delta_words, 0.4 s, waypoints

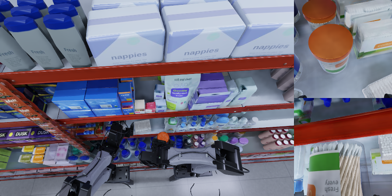R 70 872 242, 10 67 74, -98 -5 17, 68. L -145 891 353, 22 52 83, 97 -3 -24, 80. Camera 980, -2 86 51, 100 2 0

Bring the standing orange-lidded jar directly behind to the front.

R right 12 up 8 away 2 tipaway 2 ccw 1 tipright 3 close 5 L left 8 down 1 away 15 tipaway 1 cw 2 tipleft 1 close 1
